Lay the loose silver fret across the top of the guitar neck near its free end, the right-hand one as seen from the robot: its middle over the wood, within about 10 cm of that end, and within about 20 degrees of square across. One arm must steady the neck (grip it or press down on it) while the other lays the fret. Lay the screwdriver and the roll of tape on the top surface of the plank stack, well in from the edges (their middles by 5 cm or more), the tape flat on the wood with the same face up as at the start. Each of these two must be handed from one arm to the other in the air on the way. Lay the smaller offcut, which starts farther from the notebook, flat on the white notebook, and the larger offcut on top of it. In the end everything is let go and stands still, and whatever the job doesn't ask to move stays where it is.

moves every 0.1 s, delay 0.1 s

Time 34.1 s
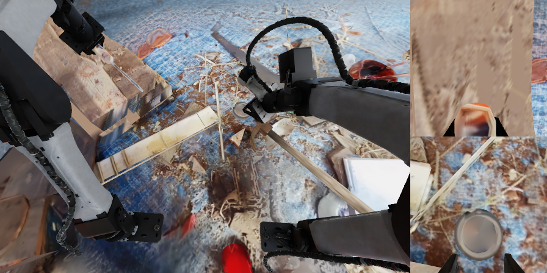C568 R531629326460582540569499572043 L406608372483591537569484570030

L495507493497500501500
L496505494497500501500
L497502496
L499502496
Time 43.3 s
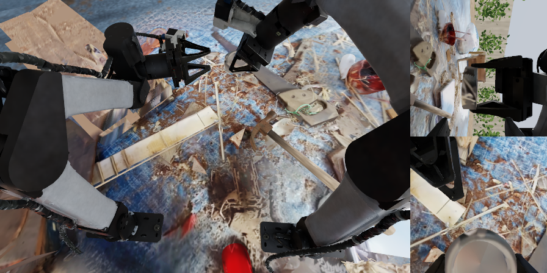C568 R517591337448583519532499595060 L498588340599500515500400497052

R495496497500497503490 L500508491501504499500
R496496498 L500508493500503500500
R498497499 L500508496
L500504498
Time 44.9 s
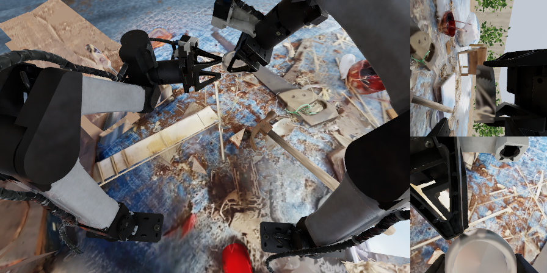C568 R515591336445582517529500596060 L510591336600500507500400498052

L513493512501496500500
L507494511501496500500
L502493510501497500500
L502492508
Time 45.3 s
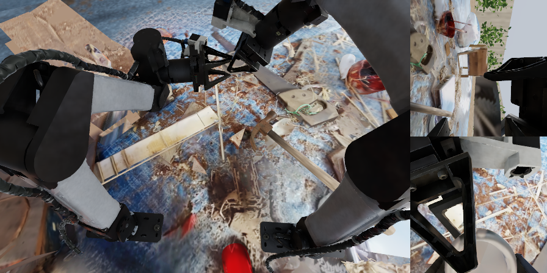C568 R515591336445582517529500596060 L512592337600500509501400498052

L502492507
L502492507
L501494506
L501496504
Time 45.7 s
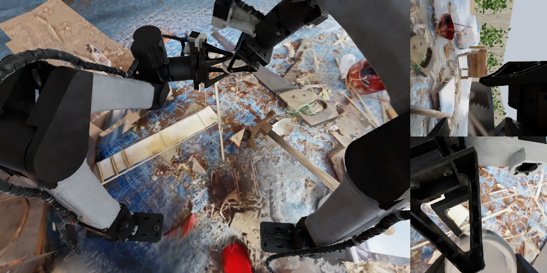C568 R515591336445582517529500596060 L512590339600500510500400497052

hold
hold
hold
L500500500500500499460
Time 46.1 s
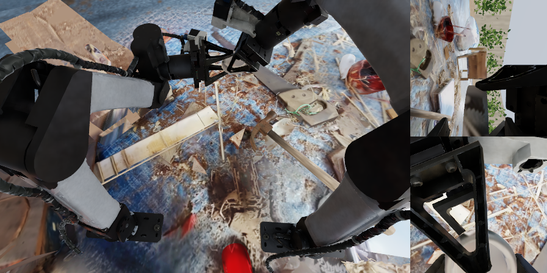C568 R515591336445582517529500596060 L512590339599500510500400497052

L500500500500500499460
L500500499500500499467
L500499499500500500484
L500499499500500500484
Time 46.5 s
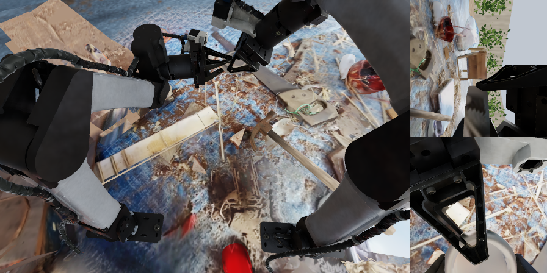C568 R515590336445582517529500596060 L512590339599500510500400497017

L500499499500500500484
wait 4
R500500500500500500522
R500500500500500500522
R500500500500500500520
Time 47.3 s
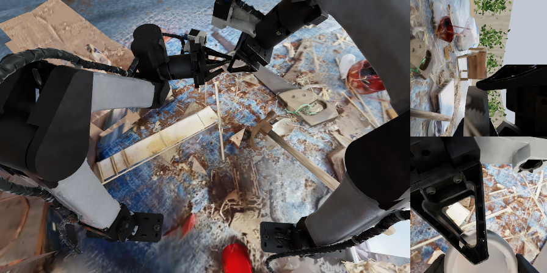C568 R515590336445582517529500596081 L512590340599500511500400497017

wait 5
R510495497
R520489493
R525493474497504496500 L488500499499494501490
R527495456495509493500 L477500498497489501490
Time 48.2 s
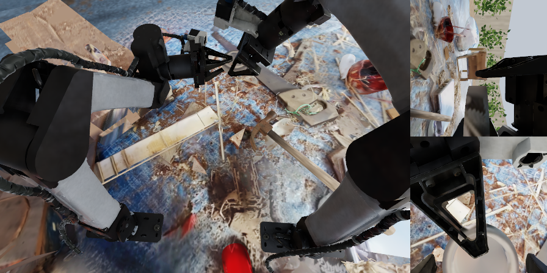C568 R519591336446583517531501595081 L512590339599500511500400497017

R507511437492514489500 L453499496495477503490
R489524431491518486500 L433497500494468505490
R473539434489521483500 L419497503493460506490
R470547443489525482500 L415499506492457508490
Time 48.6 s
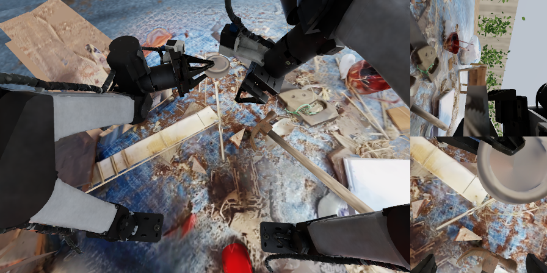C568 R517596311458590512540506591081 L493589336593504538503400504017

R471551453490529481500 L414506507490456508490
R472551457491532481500 L413512507487455509490
R469550462493533482500 L411517505485455508490
R466551464493533482500 L410520503484455508490
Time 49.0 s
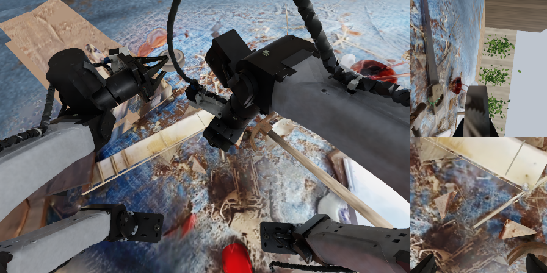C568 R504611292479598506557507582081 L465585336565512575505401512017

R469550471493531483500 L408521501483455508490
R474548476494529484500 L408522500482455508490
R484534484497524488500 L412521498483457507490
R488522491499519492500 L416516498485459507490
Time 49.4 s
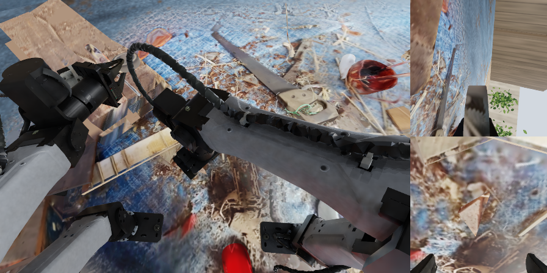C568 R492627279497600499576503565081 L434590334520530593501405530017

R494509499502513495500 L431515501489464507490
R497503504503509497500 L443516503491468507490
R500501504502505498500 L457523504493472505490
R501501504502503498500 L465528505494475504490
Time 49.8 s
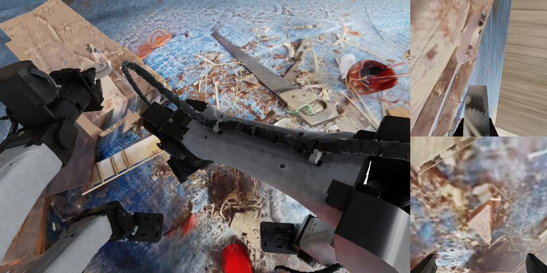C568 R490628279498600499581502559081 L419595333492539592496408539017

R502501504502502498500 L474522505497481504490
R502502504502501498500 L483517503499487503490
R502502503 L488512502500492502490
R501501502 L493509502501495502490
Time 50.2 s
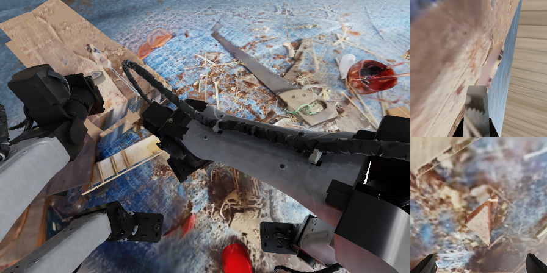C568 R491628279499600500581501558081 L413602333477542588493409542017

L496510503501497501490
L497512502
L498509502
L498506502
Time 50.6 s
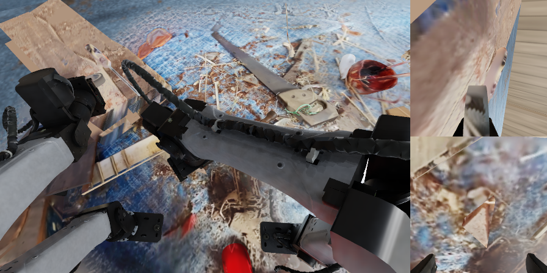C568 R491628280499600501582500558081 L413604333476542587492409541017

L498503503
L498503503
L499505502
L499504502
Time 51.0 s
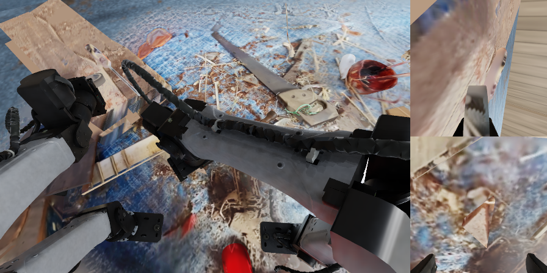C568 R491628280499600501582500558081 L412604334475541588493409541017

L499504501
L499502500
hold
hold
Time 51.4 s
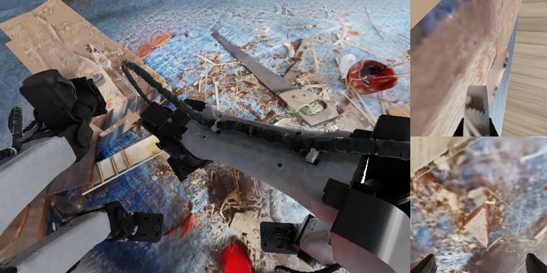C568 R491628280499600501582500558081 L412605334475541588493409541017

hold
R499507501499506499474 L500501500500500500516
R497514502499511499474 L500501500500500500516
R497519502500513500486 L500501500500500500514
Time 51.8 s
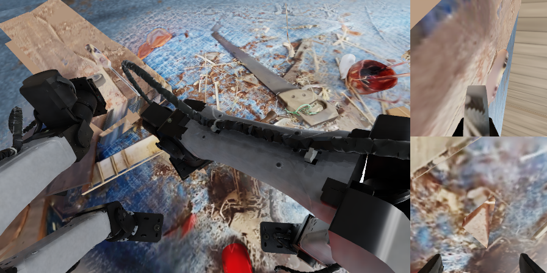C568 R490631280501600500584499554056 L412605334475541588493409540031

R495519503501513501500
R496518502501509502500 L502500492
R499520501500506501500 L505499484
R501522500500503500500 L507498477
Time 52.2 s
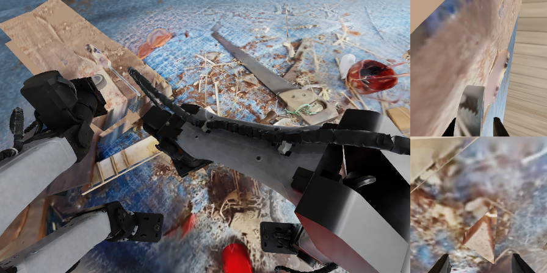C568 R489635280500600501588500547056 L413606332475541587492409541031

R501521499 L508494474
R501515500 L508491474
R501510500 L508489475
R501506499 L507478478497500499500
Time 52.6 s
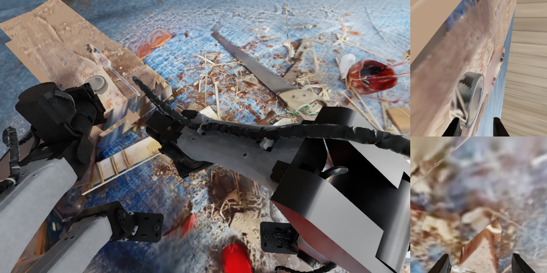C568 R489639281500600501588500547056 L415601325474537589494407537031

R502505499 L506470481495500499500
R504505498 L504469486495500499500
R504505498 L503470490496500499500
R503504498 L503486492496500499500
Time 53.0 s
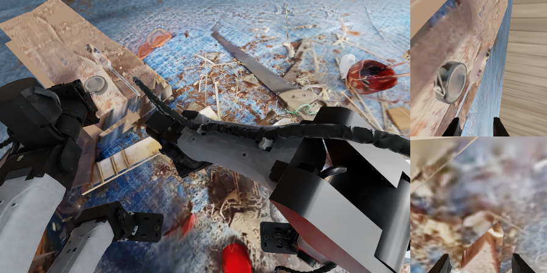C568 R489640280500600501589500546056 L416590321474538589493407537031

R502502499 L503497493495501499500
L503499496497501499500
L502494497
L502491499
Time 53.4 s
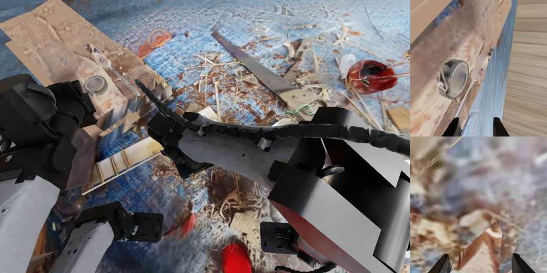C568 R489640280500600501589500546056 L416592320474542587492409541031

L502491499
L501490500
L501492500
L501496500
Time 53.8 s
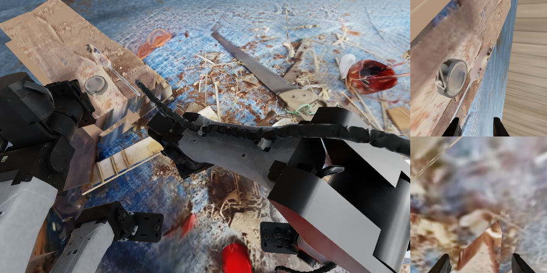C568 R489640280500600501589500546056 L416590320474541587493409540031

hold
hold
hold
hold
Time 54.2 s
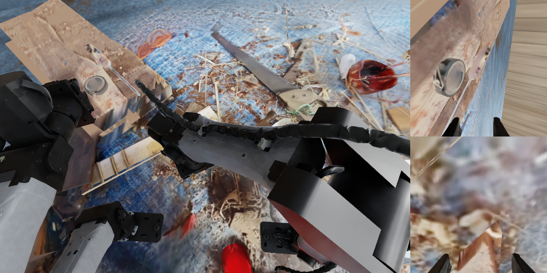C568 R489640280500600501589500546056 L416590319474541588493409541031

hold
R500499500500500500460
R500499500500500500460
R500499500500500500463
R500499500500500500468
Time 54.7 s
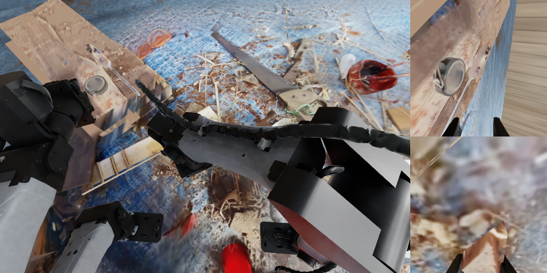C568 R489640280500600501589500546033 L416590320475541588493409541031

R500499500500500500468
R500499500500500500468
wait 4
R500487500
R500475500
R510451505500504501490
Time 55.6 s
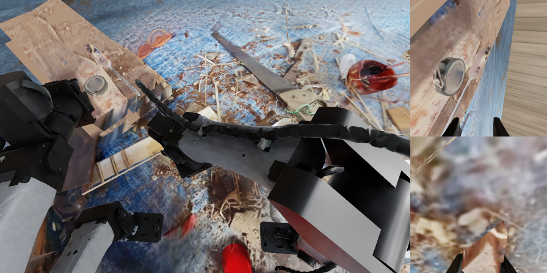C568 R490638279502600499589498546033 L416590320475541588493409541031

R518431511502507502490
R543432519502518502490
R564445524500526501490
R582464523498532498490
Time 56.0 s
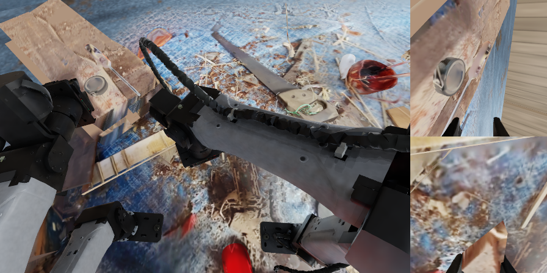C568 R502618288497600504596501527033 L416590320475541588493409541031

R586475519496533497490
R586483511496532498490
R584485508497531499490
R585489502498530500490
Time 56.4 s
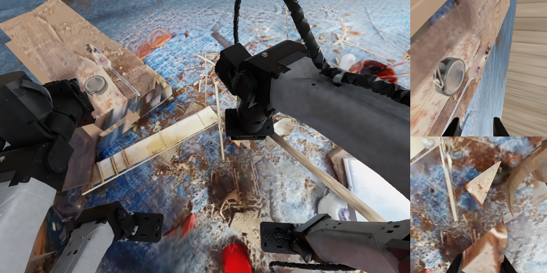C568 R527613295500600502600500492033 L416590320475541588493409541031

R584492498499529500490
R583496491499529500490
R582498488500528500490
R581499483500528500490
